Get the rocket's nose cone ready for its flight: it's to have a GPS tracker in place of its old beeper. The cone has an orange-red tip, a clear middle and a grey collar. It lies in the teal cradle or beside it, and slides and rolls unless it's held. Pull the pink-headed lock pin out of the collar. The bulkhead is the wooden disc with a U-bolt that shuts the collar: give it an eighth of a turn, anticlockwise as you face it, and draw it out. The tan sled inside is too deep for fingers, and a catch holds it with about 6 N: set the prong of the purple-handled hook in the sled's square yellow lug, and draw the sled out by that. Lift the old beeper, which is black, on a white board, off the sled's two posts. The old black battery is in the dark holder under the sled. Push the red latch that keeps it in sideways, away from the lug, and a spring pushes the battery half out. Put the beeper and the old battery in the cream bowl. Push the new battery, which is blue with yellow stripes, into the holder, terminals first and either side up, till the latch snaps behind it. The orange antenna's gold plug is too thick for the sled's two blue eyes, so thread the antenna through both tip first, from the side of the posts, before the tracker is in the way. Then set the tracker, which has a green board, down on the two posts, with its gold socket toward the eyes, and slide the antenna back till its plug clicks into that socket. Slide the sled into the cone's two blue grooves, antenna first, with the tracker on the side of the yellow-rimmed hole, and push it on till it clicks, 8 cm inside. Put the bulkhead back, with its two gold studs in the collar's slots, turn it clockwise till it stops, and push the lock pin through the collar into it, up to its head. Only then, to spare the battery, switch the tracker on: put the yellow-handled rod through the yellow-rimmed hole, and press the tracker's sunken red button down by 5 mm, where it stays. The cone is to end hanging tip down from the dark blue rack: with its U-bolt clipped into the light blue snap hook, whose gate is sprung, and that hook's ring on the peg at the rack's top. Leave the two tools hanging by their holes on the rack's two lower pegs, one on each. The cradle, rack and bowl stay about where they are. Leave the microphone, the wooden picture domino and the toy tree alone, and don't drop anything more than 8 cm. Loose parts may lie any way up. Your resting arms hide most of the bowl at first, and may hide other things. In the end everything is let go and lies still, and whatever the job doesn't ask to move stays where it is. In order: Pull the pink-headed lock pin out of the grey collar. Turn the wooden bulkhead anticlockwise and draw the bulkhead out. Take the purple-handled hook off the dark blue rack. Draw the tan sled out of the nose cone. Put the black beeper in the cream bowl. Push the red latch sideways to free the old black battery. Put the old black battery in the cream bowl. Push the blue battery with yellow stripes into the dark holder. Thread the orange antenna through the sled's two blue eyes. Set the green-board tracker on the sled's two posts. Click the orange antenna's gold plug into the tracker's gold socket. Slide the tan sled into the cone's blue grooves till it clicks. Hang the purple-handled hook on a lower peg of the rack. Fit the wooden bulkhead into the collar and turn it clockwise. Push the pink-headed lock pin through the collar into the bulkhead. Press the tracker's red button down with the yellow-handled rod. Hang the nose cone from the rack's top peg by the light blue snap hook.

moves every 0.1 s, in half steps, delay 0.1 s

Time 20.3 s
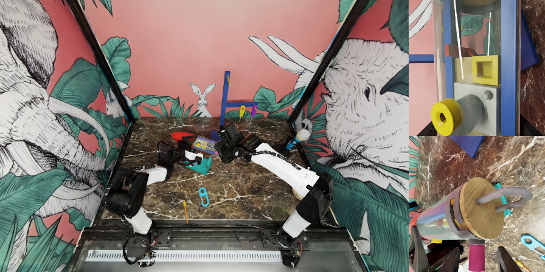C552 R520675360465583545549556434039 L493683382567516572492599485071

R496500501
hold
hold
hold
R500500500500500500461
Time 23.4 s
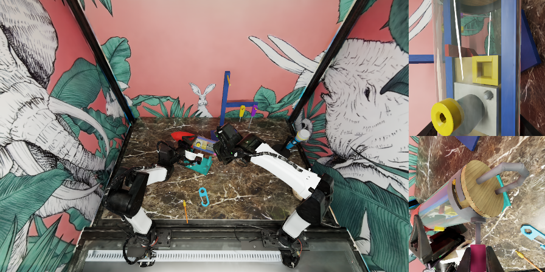C552 R517670355465583543548556432015 L493682383567516572492599486071

R504468444501506489490 L500502500498502501490
R514486440499510477490 L501502502498504501490
R544510446500514460490 L503500503498506501490
R566534457500518448490 L505498503501508502490
R579552466502520438490 L505498503501510502490
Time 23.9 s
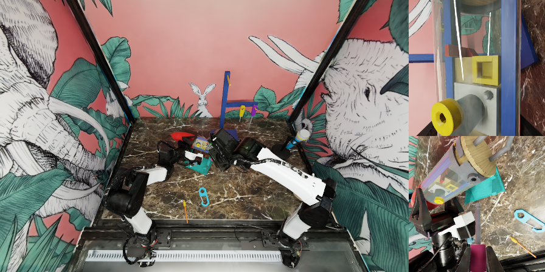C552 R515665344470585544552553433015 L493683382567517572491598484071

R583558471502518432490 L505496506501510502490
R584562475504516431490 L502496509500508500490
R588564480507512431490 L502494509500508500490
R589572490506510434490 L502494509502508499490
R588586495506506434490 L502494509502508499490
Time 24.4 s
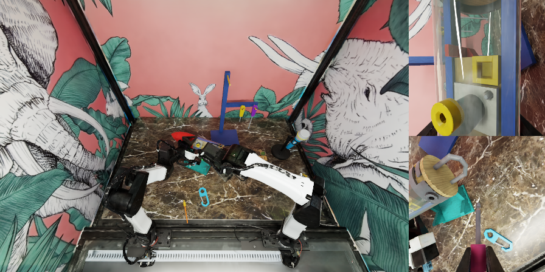C552 R524674338502589545562534429015 L493684383569518570490598484071

R575580501506504442490 L504496507502508499490
R567578511507500449490 L504494507502508499490
R561574521507498457490 L504492507503508500490
R560578530509498458490 L504490507503506500490
R549560526508496467490 L502492506502506499490
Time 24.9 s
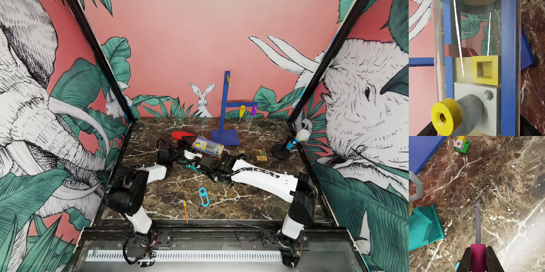C552 R533690338526585545568517429015 L493684383570518569490598484071

R546560532508496469490 L501496504
R546562535508496472490 L500500503
R551576541505496469490
R547566533505496472490
R543564532503496473490
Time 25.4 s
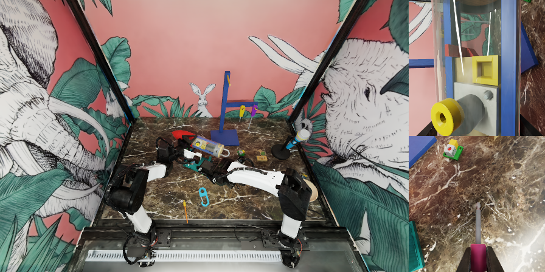C552 R539703343536581546570510429015 L493683384572517567490598485071

R540560531505494475490
R542564530505494475490 L498500501
R544556523503496476490 L500500503
R534546515503496479490 L500500503
R529538509504496483490 L498500501
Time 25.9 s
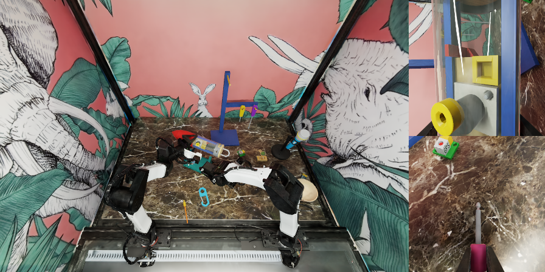C552 R542715349541578547571506430015 L493683384572517567490598485071

R530536504501498483490 L498502501
R533534501501498483490
R531524499501498483490
R533522498501498483490
R533522495500500482490
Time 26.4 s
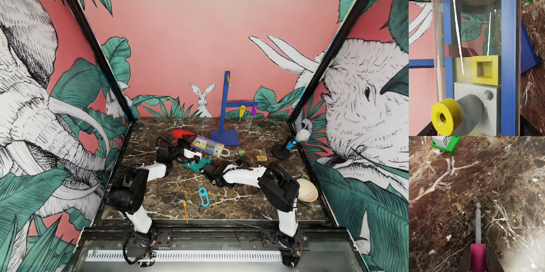C552 R542720350540577549572507431015 L493683384572517567490598485071

R533524495498500483490
R534522494498500483490
R533518493498500483490 L499500498
R533516490498498483490
R533516490498500483490
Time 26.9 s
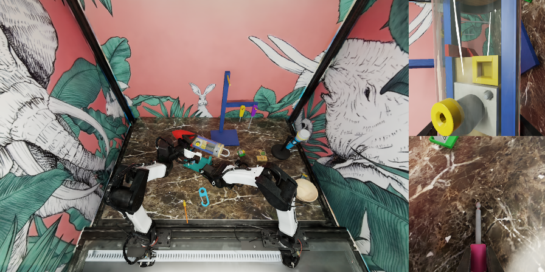C552 R542722351540577549572507431015 L493683384572517567490598485071

R533512490498500483490
R533510490498500483490
R533508490498498483490
R533508490498498483490
R533508490498500483490
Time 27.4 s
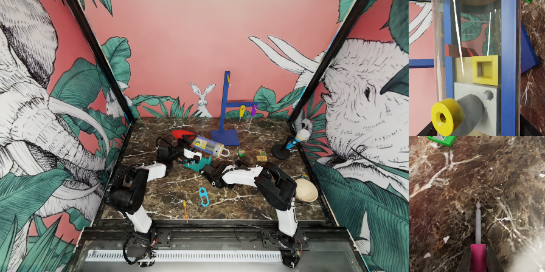C552 R542723350541577549572506431015 L493683384572517567490598485071

R526506491498500486490
R519504491496500490490
R515504493496500493490
R510504494496500495490
R506502495
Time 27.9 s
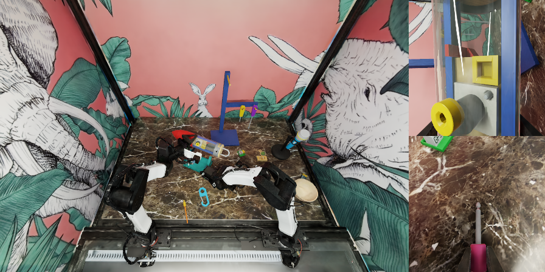C552 R545724350545574550572503431015 L493683384572517567490598485071

R505502496
R503502497
hold
hold
R500502500498500501526
R499502498498500501526
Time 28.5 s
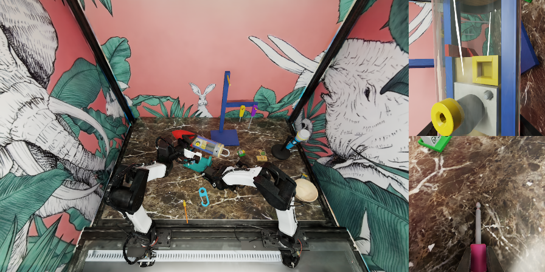C552 R546724349546574549572501431018 L493683384572517567490598485071

R499502498498500501521
R496500501
R493500501
R494500502
R494498502
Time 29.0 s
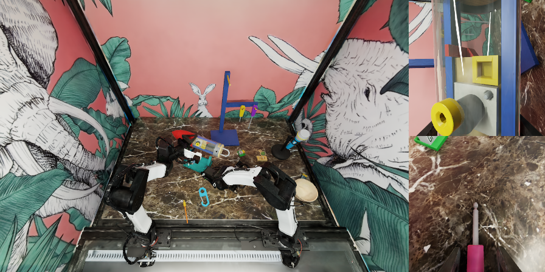C552 R546724349546574548572500431039 L493683384572517567490598485071

R494498502
R494498502
R495498504
R495498504
R495498504
R495498504
R495498504
R497498503
R497498503
R497498503
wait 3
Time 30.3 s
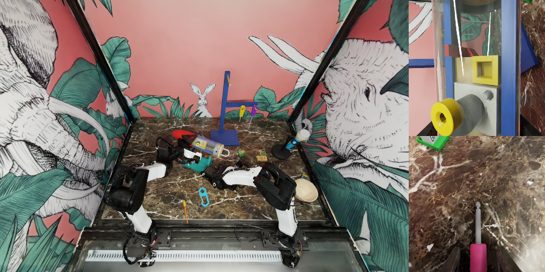C552 R546724349545575549572501431039 L493683384572517567490598485071

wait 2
R486458483498500501500
R473416468498502504500
R474398470495502512500
R486396472491500521500
R510426481485502532500
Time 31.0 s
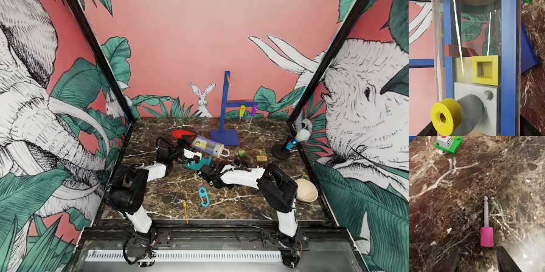C552 R540715348541577549573504432039 L493683384572517567490598485071

R518458490481500540500
R515478495480496544500
R507486496481490548500
R493482498488484553500
R486476502493482556500
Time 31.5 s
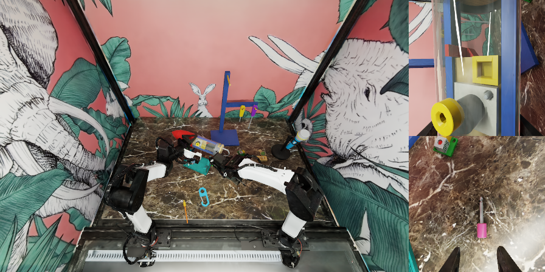C552 R545706347522589540569514430039 L493683384572517567490598485071

R483472504499478557500
R480472507504474557500
R479472510509472556500
R477468510513468555500
R474464512520466554495
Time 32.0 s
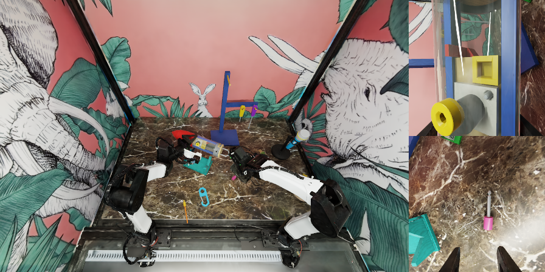C552 R547703348490592539567535435039 L493683384572517567490598485071

R472460514527464553495
R473458515532464552500
R473452518537462550500
R472448519542462546500
R473446518546460545500
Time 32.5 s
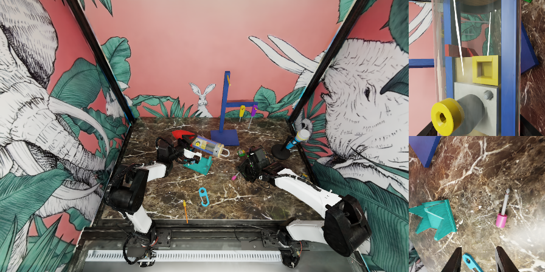C552 R548701349461581544563559449035 L493683384572517567490598485071

R473442518551460541500
R475440517554460538500
R476438515557460535500
R478436514561460534500
R479440513563462530500
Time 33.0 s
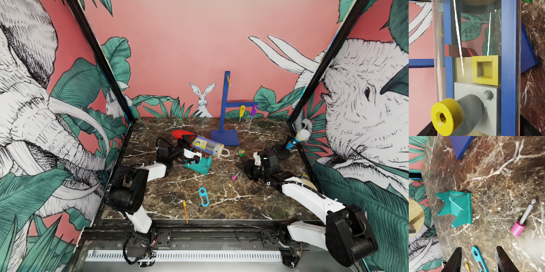C552 R548698351439561550556578473035 L493683384572517567490598485071

R481440511563462527500
R481438511566462525500
R484438509568464521500
R485440505571464518500
R486436502574464515500
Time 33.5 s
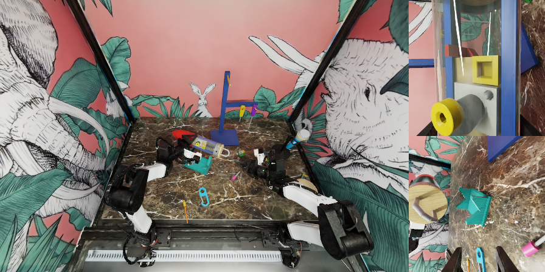C552 R549695354424539552547588504035 L493683384572517567490598485071

R490436501574466513500
R490434498576466511500
R492434494577468507500
R493438492578468504500
R493434492578470501500
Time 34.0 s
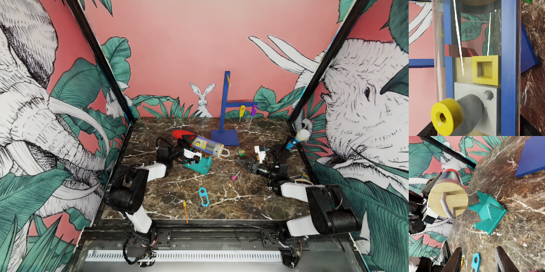C552 R549691357414516549539583541035 L493683384572517567490598485071

R492432497579470500500
R483434502569478501500
R474438507558484500500
R474446504548490501500
R473458499534492500500
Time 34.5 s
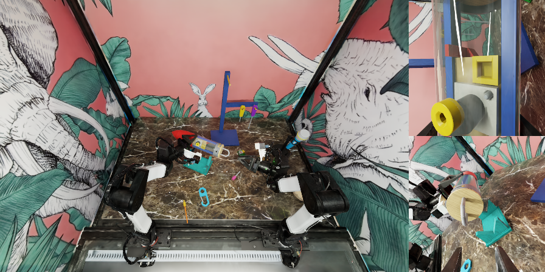C552 R548686360410504543534569564035 L493683384572517567490598485071

R476472500524494500500
R477478498517496501500
R480484501514498501500
R481486503511500501500
R483484504511500501500
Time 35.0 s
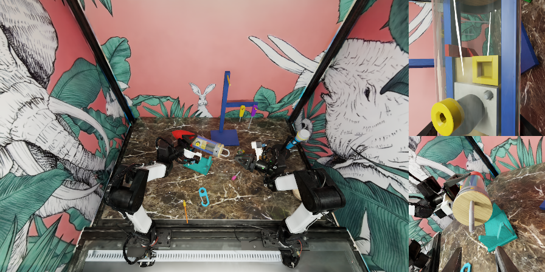C552 R543685360409502540532565569035 L493683384572517567490598485071

R487482503513500502500
R493484501511500501500
R496484498511500501500
R496480498513500502500
R496480498513500502500
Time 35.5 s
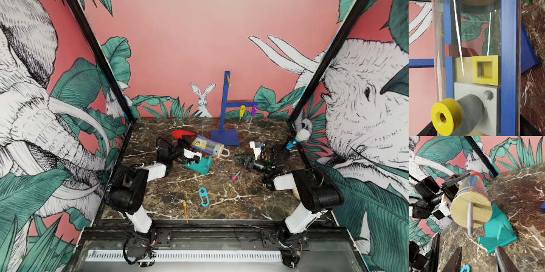C552 R542686361409502541532565569035 L493683384572517567490598485071

R495480497513498502500
R496482495510498502500
R497486497507500502500
R499492498
R499494498
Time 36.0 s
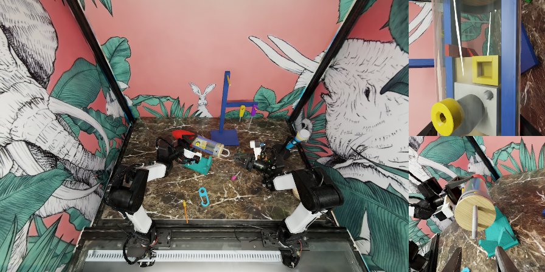C552 R541684361409500541532562572035 L493683384572517567490598485071

hold
hold
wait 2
R484496506495502504500
R469494511494504505500
R465490514494504508500
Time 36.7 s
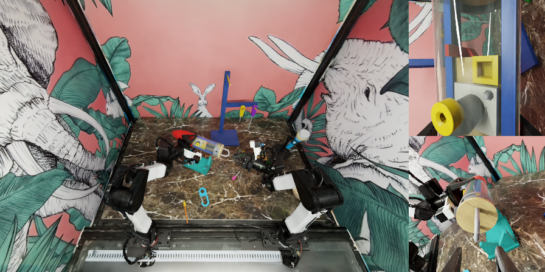C552 R540683361409499541531562572035 L493683384572517567490598485071

R472496519494506505500
R481504524494506502500
R486510520493506501500
R486512520494504500500
R486514517493502498500
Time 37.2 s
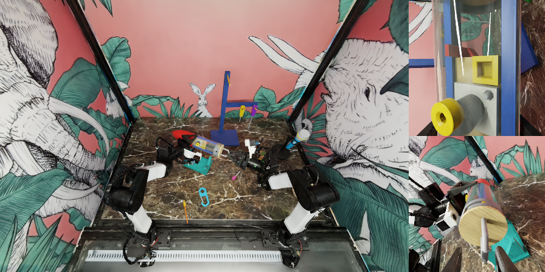C552 R534681362409497542531564571035 L493683384572517567490598485071

R486514517493502498500
R486512515495502497500
R485512510497500497500
R489514509
R495516510
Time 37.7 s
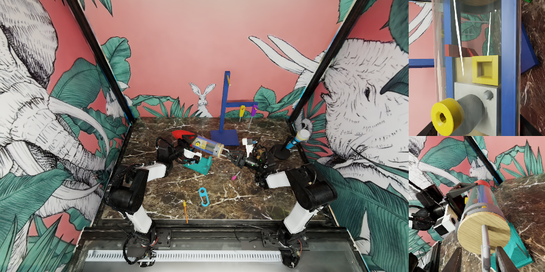C552 R531681364409497542530564571035 L493683384572517567490598485071

R499514508
R500512506
R500510506
R500510506
R500510506
R501510504
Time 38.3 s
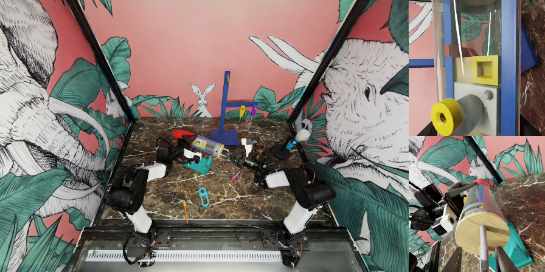C552 R531682364409497542531564571035 L493683384572517567490598485071

R500508503
hold
hold
hold
hold
R500498500500500500466
